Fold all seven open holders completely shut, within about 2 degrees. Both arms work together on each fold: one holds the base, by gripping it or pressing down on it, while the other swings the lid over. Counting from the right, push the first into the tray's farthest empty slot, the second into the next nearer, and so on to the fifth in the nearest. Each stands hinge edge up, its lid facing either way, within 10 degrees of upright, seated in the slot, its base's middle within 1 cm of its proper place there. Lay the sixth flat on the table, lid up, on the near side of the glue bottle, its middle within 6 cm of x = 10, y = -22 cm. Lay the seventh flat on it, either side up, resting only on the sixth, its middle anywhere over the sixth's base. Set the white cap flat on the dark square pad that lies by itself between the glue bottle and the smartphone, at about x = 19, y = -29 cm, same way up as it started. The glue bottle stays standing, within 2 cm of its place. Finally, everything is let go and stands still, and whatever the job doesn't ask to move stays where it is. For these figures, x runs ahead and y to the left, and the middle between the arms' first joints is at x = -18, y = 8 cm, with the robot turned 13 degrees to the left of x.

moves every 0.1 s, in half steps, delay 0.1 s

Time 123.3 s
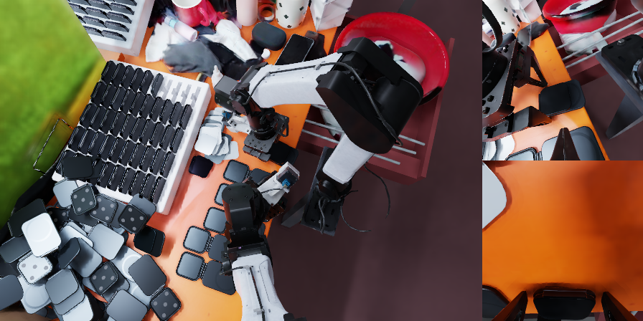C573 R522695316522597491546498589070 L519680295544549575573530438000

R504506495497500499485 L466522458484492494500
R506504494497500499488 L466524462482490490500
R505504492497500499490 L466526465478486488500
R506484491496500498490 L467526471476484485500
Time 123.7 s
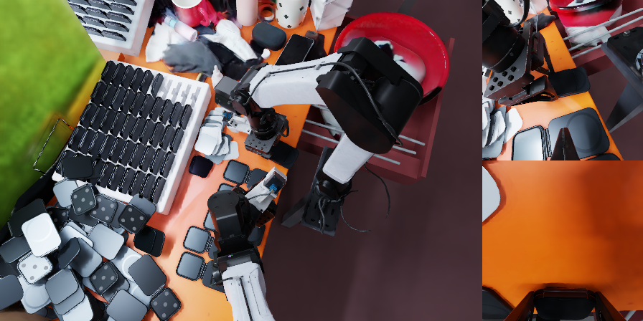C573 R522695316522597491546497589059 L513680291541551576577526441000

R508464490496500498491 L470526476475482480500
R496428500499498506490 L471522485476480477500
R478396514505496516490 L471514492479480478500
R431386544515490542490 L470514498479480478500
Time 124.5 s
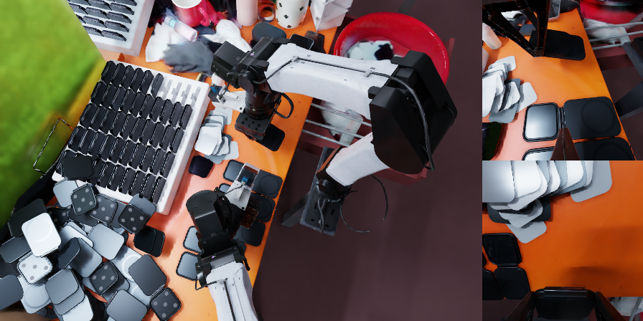C573 R510677324496600501542501591059 L504681290535555575588507453000

R375398583537480579490 L491554489484490489500
R371386588540480581490 L495548489488494493500
R369374592543480584490 L495540492492494495500
R366368591545482585490 L495538492492496495500
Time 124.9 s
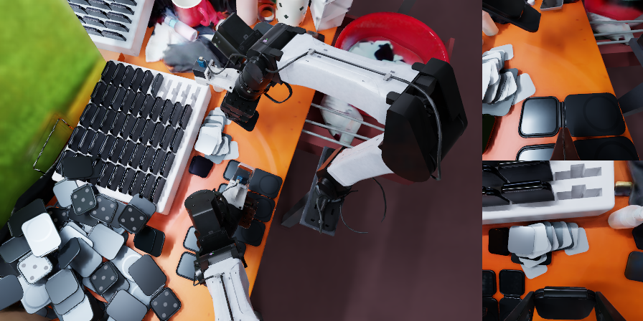C573 R495668334464593511535502594059 L503685290535557574590502456000

R366362591546484587490 L496538491491496497500
R372376578545488581490 L497536488491496497500
R381394567539490575490 L497532488491496497500
R402430547529494560490 L498530489493496497500
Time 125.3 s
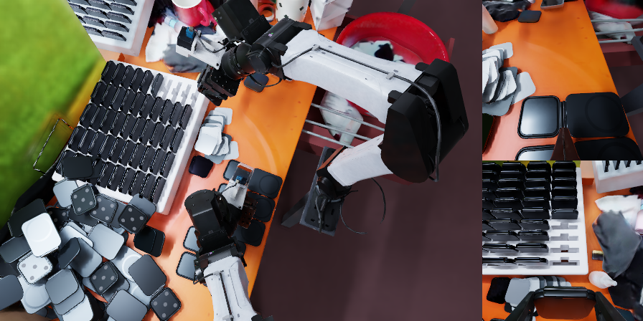C573 R479657345435573522530498595059 L502686291535557574590502456000

R419460533519496547490 L497530488492496495500
R436472522514498536490 L497530488491496497500
R445472514511498531490 L499528487491496497500
R457474507508498523490 L500520488493498497500
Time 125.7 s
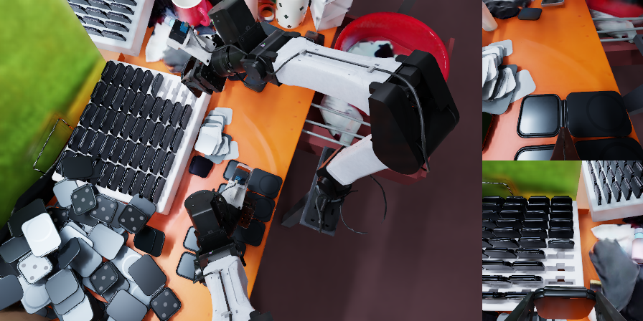C573 R470657349425561525530498595059 L502688290535558574590500456000

R467480505505498518490 L500512493
R474478505504498514490 L498506497
R479476504506498513490
R479470504506498513490
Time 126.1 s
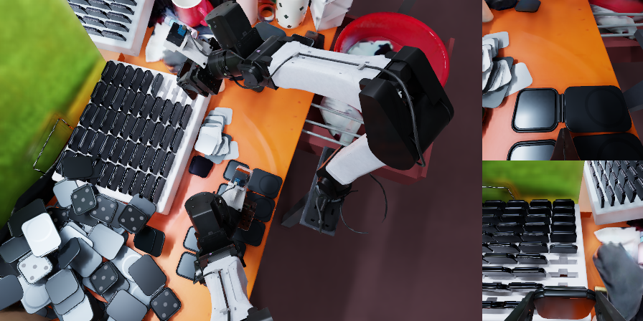C573 R468659349423559524530500595059 L502689289536559573590499457000

R480468506509498513490
R480468506509498513490
R480468506509498513490
R483472504508498512490
R488478503505498508490
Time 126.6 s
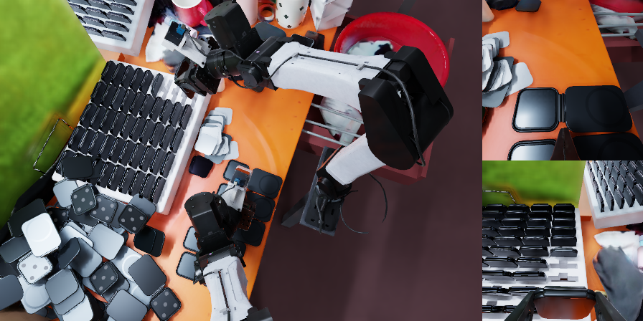C573 R467657349421556525530499596059 L502689289535559573590499457000

R493484504
R497490502
R498494501
R499494503
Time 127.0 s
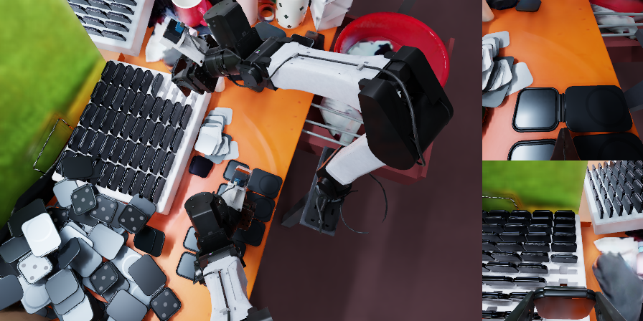C573 R465656350419554525529498596058 L502689289535559573590499457000

R501496502
R501496502
R501496502
R501496502
R501496502
R501496502
R500496500
R501496502
hold
R489496505502500506490 L499506503501496502500
R475496506502500511490 L498516504501494502500
R457498514506500520490 L499522506
R440504517507500526490 L501528502
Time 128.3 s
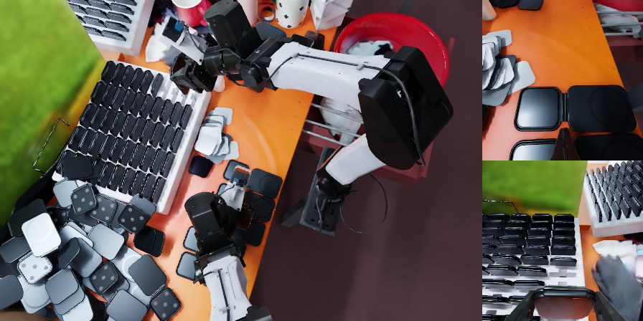C573 R464654350418551526529498596058 L501691289534560573591499459000

R433516517507500529490 L504522502
R434522516507502529490 L506516501
R453530512505502523490 L506516498
R469532508505502518490 L507516496
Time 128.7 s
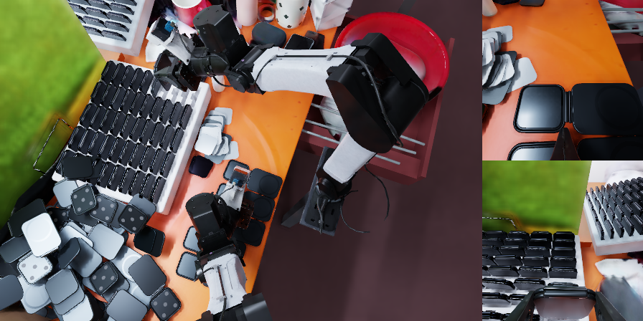C573 R454656353412540527529498596058 L501693290533559574591500460000

R487530506503502512490 L512516500
R494532502503502508490 L516516502
R497532499 L519516507
R501534497 L522516512
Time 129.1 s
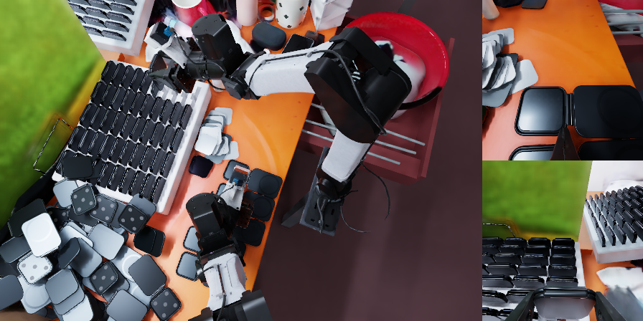C573 R451658354410533528529498596058 L501693291532558575592501460000

R502532496 L525514517494500499500
R501530494 L525512520
R504530495 L522510519
R503532493495502496490 L521510518
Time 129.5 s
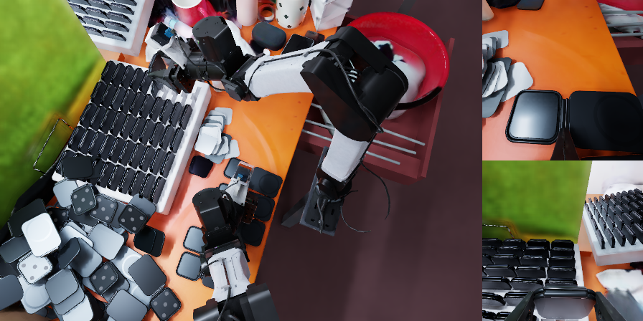C573 R451658355409531529529497596058 L503693294533558575591501460000

R503534493495502496490 L518510510
R503534493495502496490 L513510506
R504530495495502496490 L513510501
R504518500 L512510500
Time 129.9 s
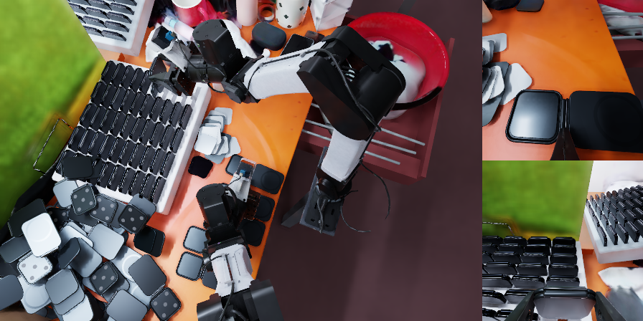C573 R451661354410533528529498596058 L504694295532558575592501460000

R502502503 L512510500
R499498503 L512510500
L512510500
L508510497
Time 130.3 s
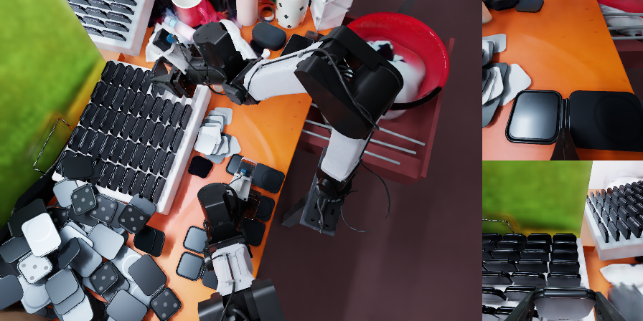C573 R451662354410533528530499596058 L505693296532558575592501460000

L504510495
L504510495
L503510493
L503510493
L503510493
L503510493
L503510493
L503508493
L503508493
L503508493
R500504500 L501500494
R500508500 L501492494
R500512500 L501482494
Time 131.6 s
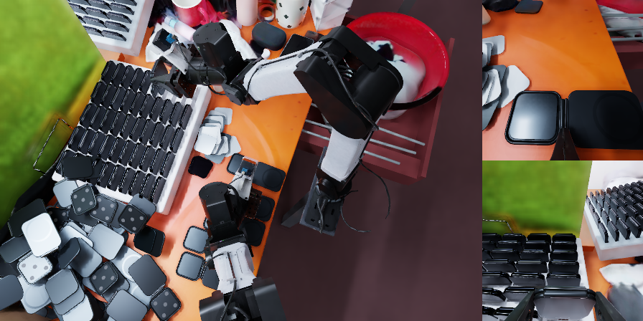C573 R451663354410533528530499595058 L505693296532558575592501460000

R501512502 L500474496500500500500
R501512502 L500464493
R499510503 L497454492
R499510503 L495446492
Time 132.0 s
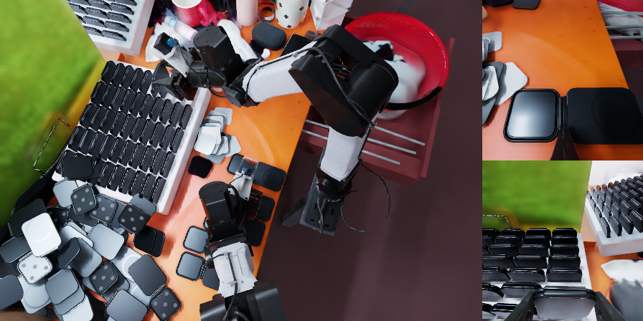C573 R452666353411535528530500595058 L506693295533560573592498460000

R498510504 L491438494508500502500
R498512504 L489428502514500503500
R496512505 L489418512518500505500
R495512503 L505416518526508511500
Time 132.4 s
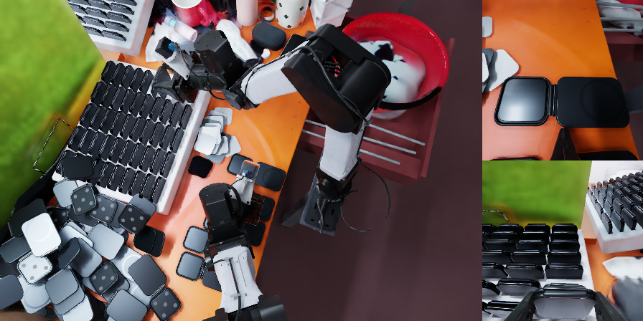C573 R451669353411535528530500595058 L507693291534565568591493460000

R495512503 L519418521531516515500
R497510502 L533426522537522521500
R497508502 L542432521538526523500
R499506503 L541432523542526525500
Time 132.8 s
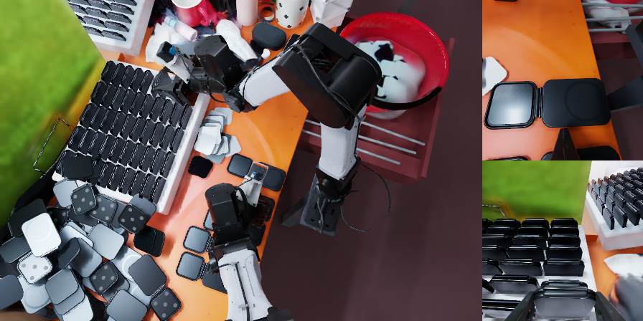C573 R451673354411535528530500595058 L512691289537565566589496454000

R499504503 L538424530548526526500
L530420535550524525500
R499500503 L527418538550522522500
R501498502503498501514 L518424539548518519500
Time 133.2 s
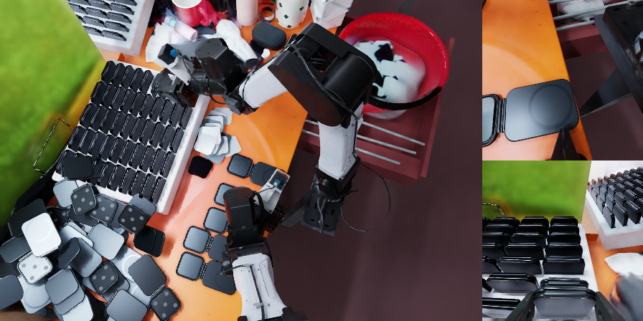C573 R451674354410534528530500595058 L520692287542565564581505442000

R501498502503498501511 L514430536547516517500
R501494502503498501507 L504438536542512513500
R501490502 L497444535538508511500
R506474498502498499500 L492450536534504509500
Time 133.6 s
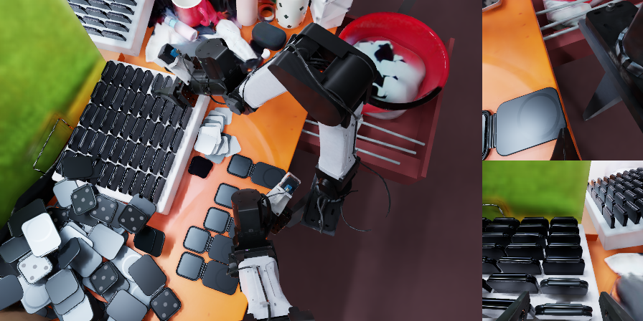C573 R451674354410534529530500595069 L523692287543562565576514437000

R512458497501498497500 L492456532530504507500
R524434489498500494500 L491458530529502505500
R532410484497500492500 L491460527527502504500
R548426467495502482500 L490462525524502504500
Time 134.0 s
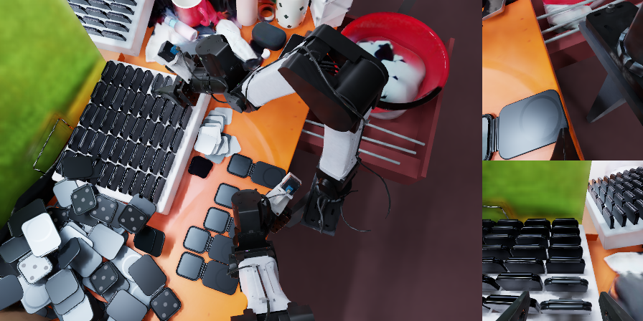C573 R453669352411536528530500595069 L523692288543560567575517436000

R561456451489504469500 L489464524524502504500
R576500434486506457500 L491464523521502503500
R587528420482506447500 L490464521521500503500
R596548412479506442500 L491464520519500504500
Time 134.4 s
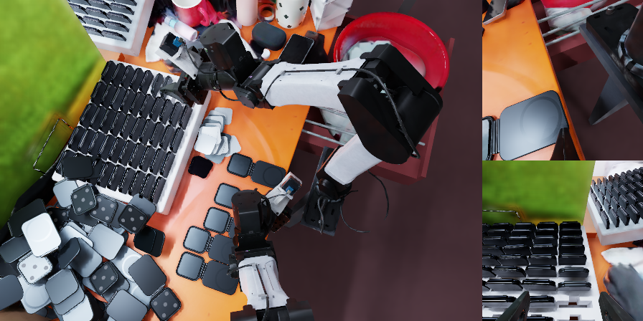C573 R460659345415545528531500595069 L524692289543559568575519436000

R608560409478508436500 L489464519519500504500
R616564404475510433500 L489464519518500502500
R621562400475512433500 L491464520518500502500
R629560398474514431500 L493466519516500502500
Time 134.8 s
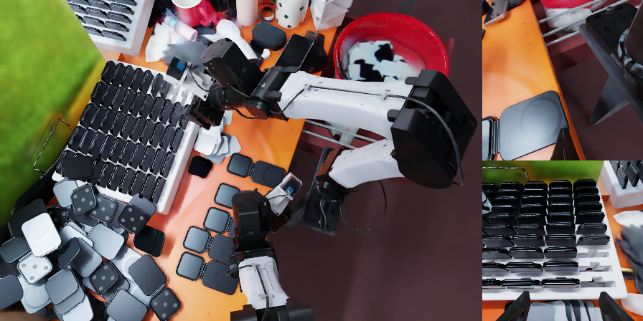C573 R472664330430567524532500595069 L524692289543558569574520436000

R634554397475516428500 L494470516516500502500
R628560403477516427509 L496474512510500501500
R621560410477516427509 L498478508507500500500
R594566439479514435506 L500484504
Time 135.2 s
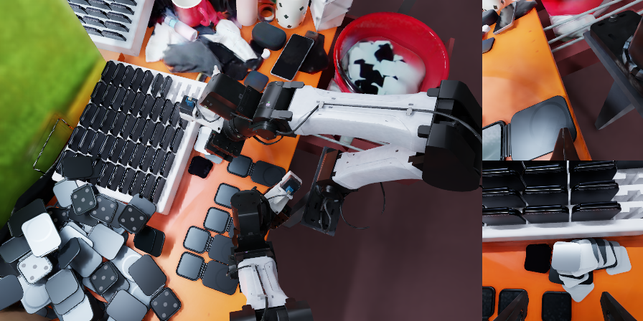C573 R488673313456589516534500594074 L523690291543555572574524438000

R569572463478514440500 L499488503
R545568485483510451500 L501496502
R527556494488506463500
R513534499491504475500
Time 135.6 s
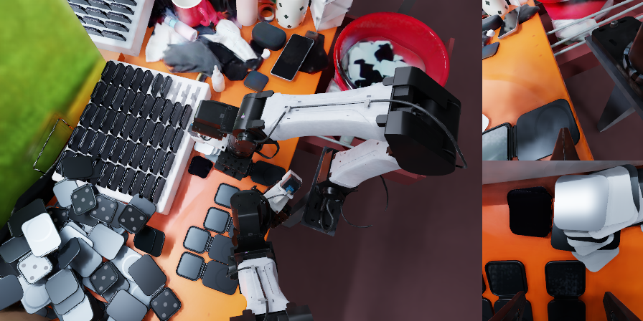C573 R498686306486599507538499592077 L523688291542554573574525438000

R510522501493502481500
R507510500494502487500
R507504500496502491500
R506498498496502493500
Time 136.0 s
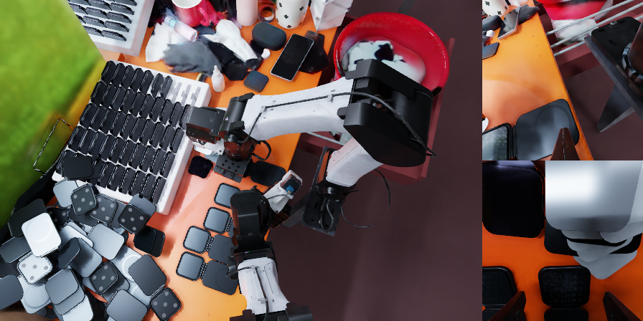C573 R499692306496600504538498592077 L523688291543554573574525438000

R504494500
R504490500
R504490500
R504490500
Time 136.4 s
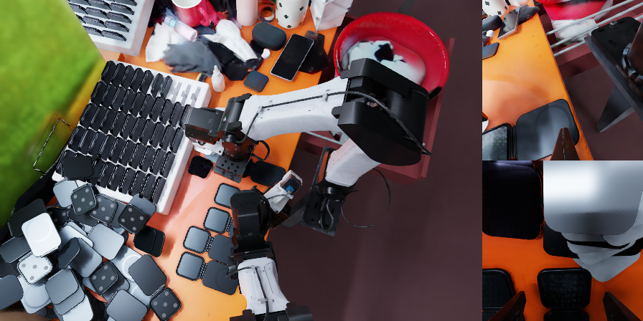C573 R499693306496600504538498592077 L523688291543554573574525438000

R507490500
R507492500
R511496498
R511498498
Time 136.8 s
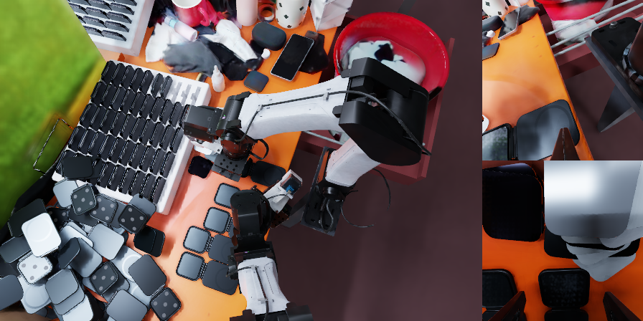C573 R499692306496600504539498592077 L523688291543554573574525438000

R506498498
hold
hold
hold
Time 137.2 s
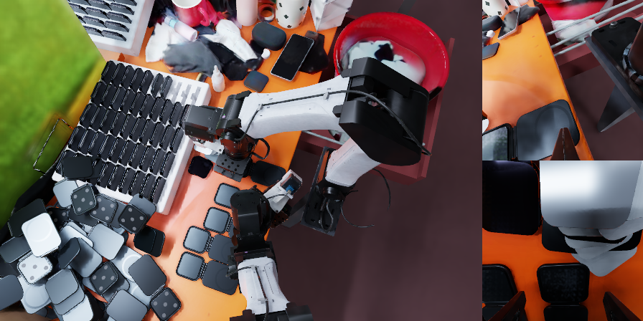C573 R500691306498600503539498592077 L523688291543554573574525438000

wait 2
R485508503503490505500 L500504504500492500500
R474518507505480508500 L500506507500484500500
R477526505504484507500 L497508507500484500500
R488534503502490503500 L498512504501488502500
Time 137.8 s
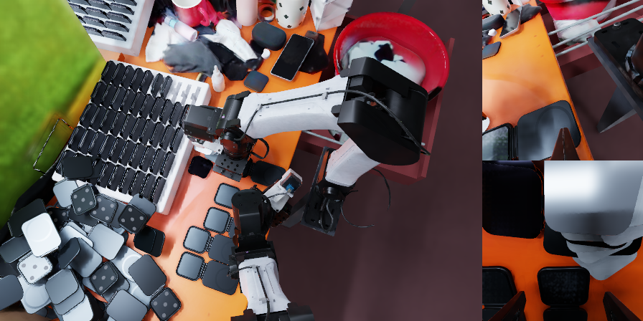C573 R498692306497600503537498593077 L523687292541554574576525440000

R502530499500494500500 L493518497500492500500
R511526495500496496500 L496522493498494501500
R513520494498496494500 L496526491497494502500
R513518494498496494500 L496526491497494502500
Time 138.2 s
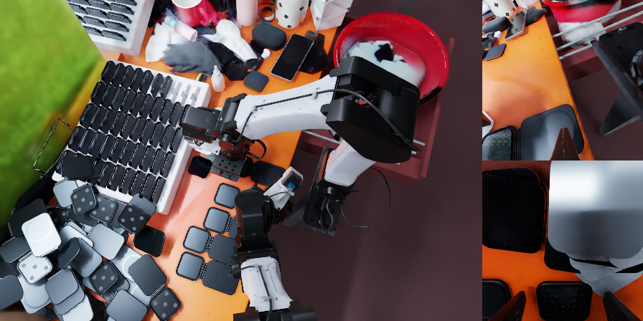C573 R497695307495600504535498594077 L523687293539552575577526442000

R513516494500496496500 L496528491497496502500
R511514495 L498528489
R511514495501496497492 L500528488
R512514497500496496492 L500526488
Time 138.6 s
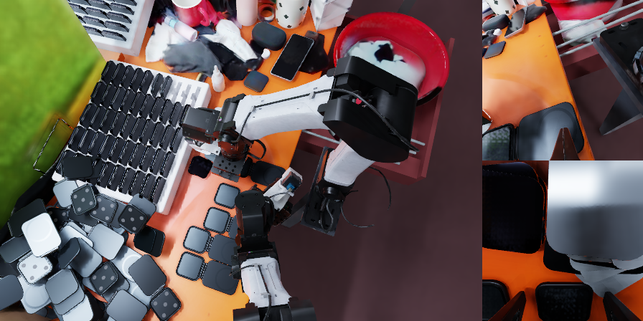C573 R497695307496600503535498594076 L523688293539553576578526442000

R511514495500496496479 L499526487
R509512496501498497483 L499526487
R506508498501498497483 L497528485
R506506498499498498489 L497530485
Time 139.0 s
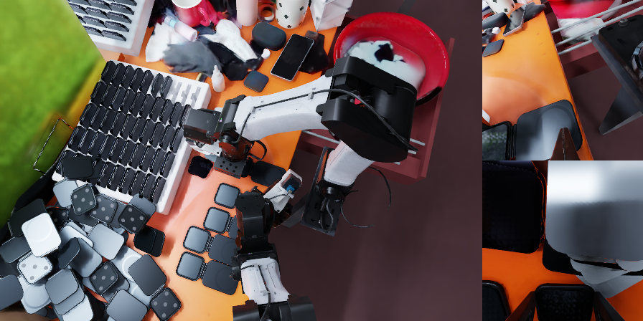C573 R498696306497600503534498594057 L523689292539553576578526442000

R500502500502500503490 L496532483
R494500502503500508490 L496532483
R488494503509500521490 L496530483
R481488507512500530490 L497528485
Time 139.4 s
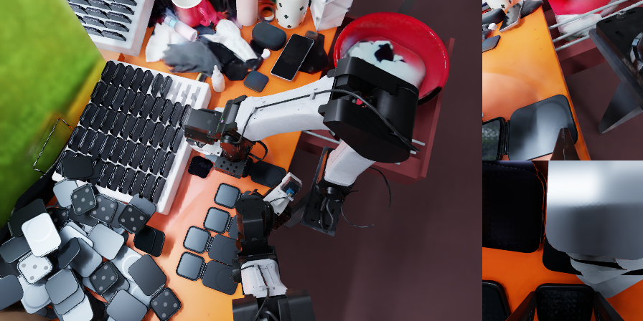C573 R498696306495600504534498594056 L523692291539553575578525442000

R478480507515500542490 L496530483
R477474508520500549490 L496532483496496500500
R483472506521500555490 L496530483493496500500
R487468506522502557490 L498530482493496500500
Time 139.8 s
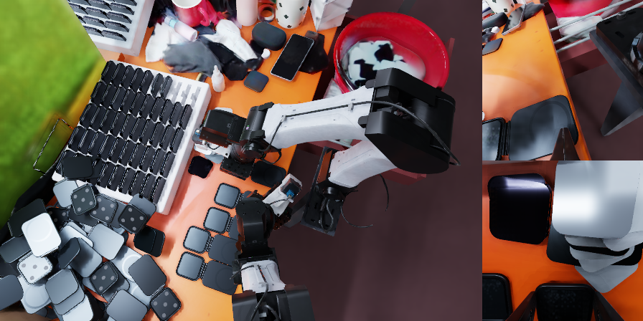C573 R498694306476596510534498594056 L523692291539551577577527443000

R493470504521502555490 L497530481491496501500
R501474502521504551490 L497530481490496499500
R507480500517504544490 L495530482490496499500
R512484500515504538490 L496530483490496499500
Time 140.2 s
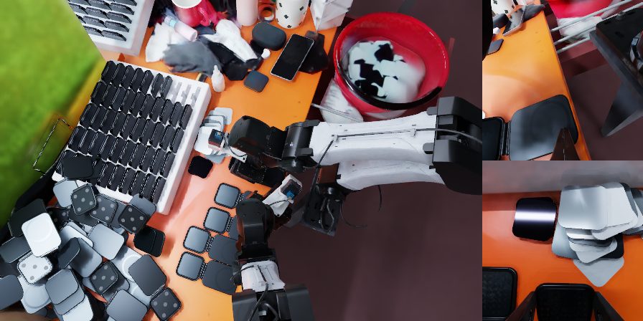C573 R498690306449584520533498594056 L523692291539550577577528443000

R513492499511504528490 L498528482490498499500
R517498496509504521490 L498528482488498500500
R513500499505504511490 L499528484488498500500
R512502500 L499526484488498500500
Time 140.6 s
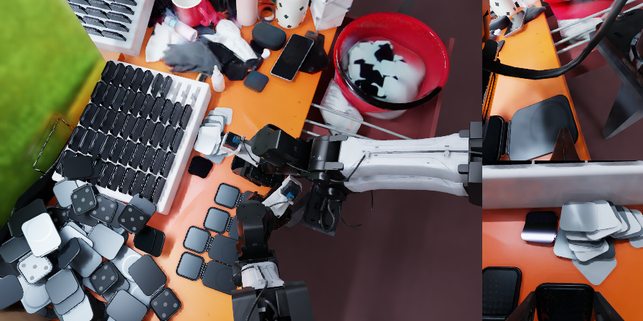C573 R499688306434571525534497594056 L523692291539549578578528444000

R509504499499502498531 L499524484488498500500
R506504498499502498531 L499522487488498500500
R501502502498502497521 L499522487488498500500
R489490505498502497500 L499522487488498500500
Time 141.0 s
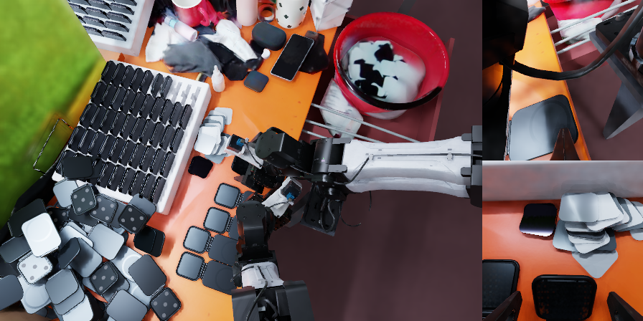C573 R501690305436572525534497594085 L523692291539549578577529444000

R481490507493502485500 L499522487490498499500
R470484510489502479500 L497522488489498498500
R457476511486502471500 L497522488489498498500
R448468515485502469500 L500522488489498498500
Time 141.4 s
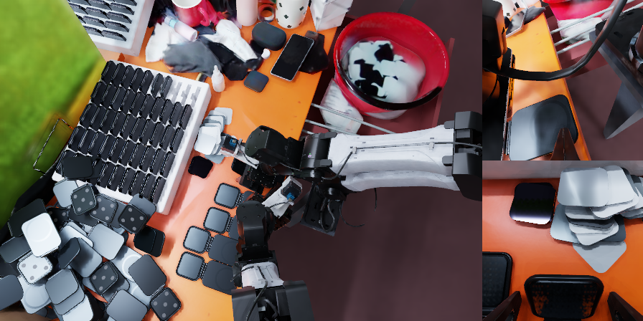C573 R502694305448583522533496594086 L523692291539549578577529444000

R450470515484500465500 L501522487489498498500
R461478513483502459500 L501520487490498499500
R469478511484502460500 L501520487490498499500
R477482505484502460500 L499522487490498499500
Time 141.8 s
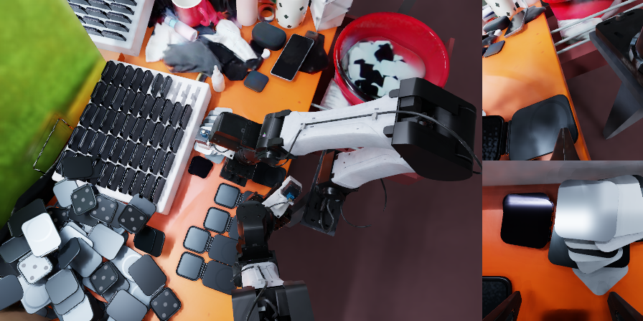C573 R495692307469594515533496594086 L523692291539549578578529444000

R488484503486502471500 L497522488490498499500
R492484503489502479500 L499520487490498499500
R498484501492502488500 L500520488490498499500
R494484502497500495500 L501522487490500499500
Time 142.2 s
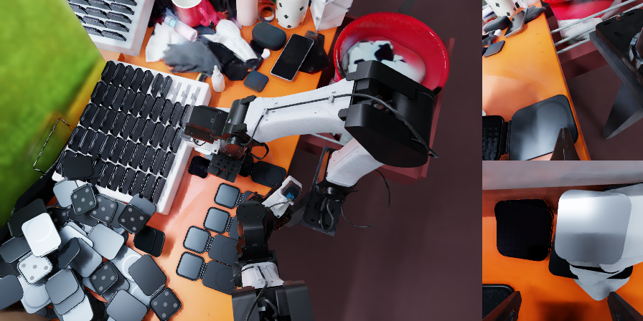C573 R493692308485599508533497594086 L523692291539549578578529444000

R492484503497500499460 L499522487490498499500
R488482503499502503460 L500522488490498499500
R484482505500502504468 L501522487490500499500
R487482506500502504489 L500522488488498500500
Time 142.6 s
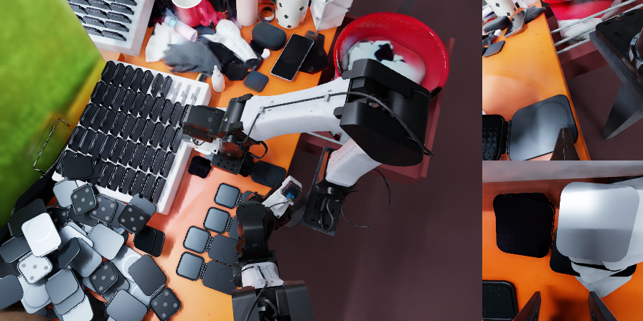C573 R494692307487599507532498595045 L523692291539549578578529444000

R489486505499502503494 L499520487488498500500
R495490503 L499522487488498500500
R494494502 L497522488488498500500
R496496500 L499522487488498500500
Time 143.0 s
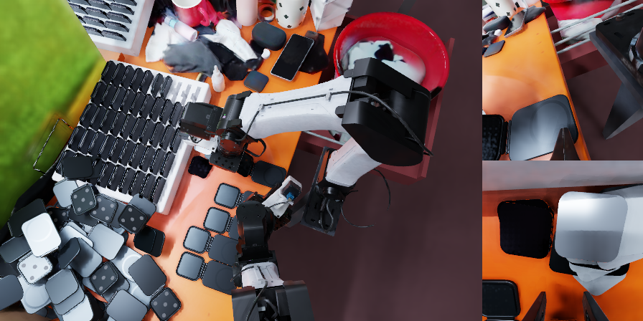C573 R493690308487599507533498594037 L523692291539549578578529444000

L499522487488498500500
L499522487488498500500
L497522488490498499500
L499522487490498499500
L499522487488498500500
L500520488488500500500
L499522487488498500500
R500502500 L500520488490498499500
R500504500502502503500 L500520488490500499500
R504506500 L500520488488498500500
R511508498501502502500 L500520488488498500500
R520506494501502497500 L500520488488500500500
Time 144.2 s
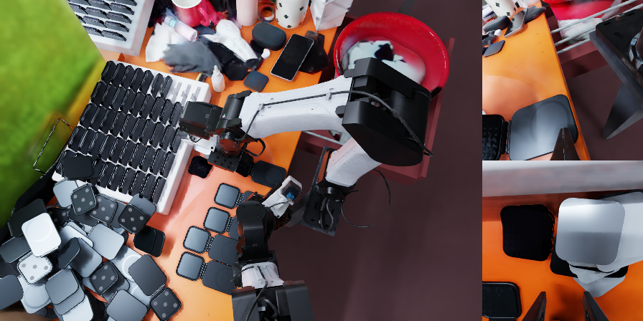C573 R492690308486599507533498594037 L523692291539549578578529444000

R525504491 L497520488488498500500
R530498490500500496500 L500520488490498499500
R536494489498500494500 L500520488490500499500
R541492486496500491500 L500520488488498500500
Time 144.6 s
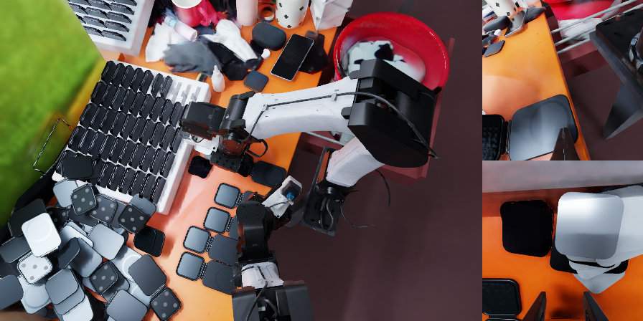C573 R493689308486599507534498594037 L523692291539549578578529444000

R546492482496500486500 L500520488490498499500
R552490481495500482500 L500520488490500499500
R559490481493500478500 L497520488488498500500
R569490477492500472500 L500520488490498499500
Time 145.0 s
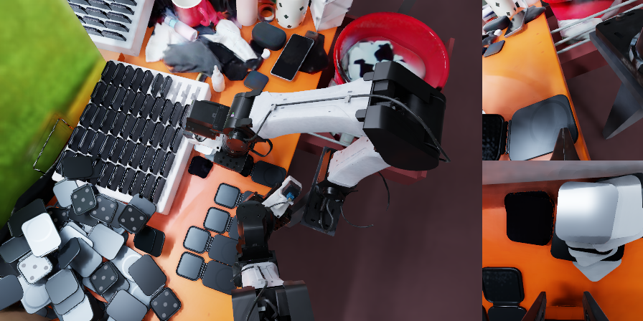C573 R496687307487599507534498594037 L523692291539549578578529444000

R576492474488500467500 L501520487490500499500
R589498469487500461500 L500520488488500500500
R599504465486500457500 L500520488488500500500
R602516463484500453500 L501520487490500499500
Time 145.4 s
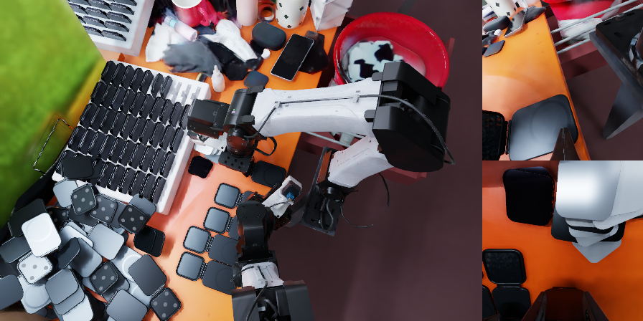C573 R501684305495600503534499594037 L523692291539549578578528444000

R595524467484500453500 L500520488490500499500
R575536473487500461500 L500520488490500499500
R565544475488500467500 L501520487488500500500
R552544481492500477500 L501520487490500499500
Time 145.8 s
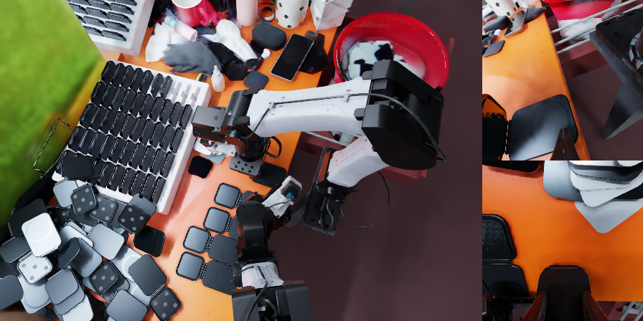C573 R510687302511599498534498594037 L523692291539549578578528444000

R538544485494500483500 L501518487490500499500
R527542490497500488500 L502514489490500499500
R521540491496500491500 L505510492491500501500
R523532492497500492500 L507504493491500501500
